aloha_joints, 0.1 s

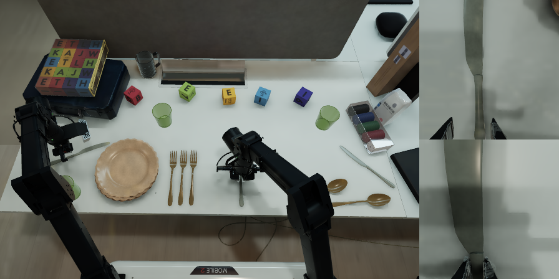R joints 30 124 98 -65 0 31, 350 -88 13, -6 -1 -100, 0 -100 1, 10. L joints 26 133 126 -76 0 92, 425 525 73, 8 4 -100, -90 -42 -9, 28. Camera -2 4 958, 47 2 -88, 3 -100 -1
[0.455, 2.324, 2.204, -1.331, 0.007, 1.614, 0.32, 0.521, 2.171, 1.717, -1.128, 0.005, 0.539, 0.11]

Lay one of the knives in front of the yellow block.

[0.453, 2.331, 2.188, -1.308, 0.007, 1.612, 0.32, 0.521, 2.171, 1.718, -1.128, 0.005, 0.539, 0.28]
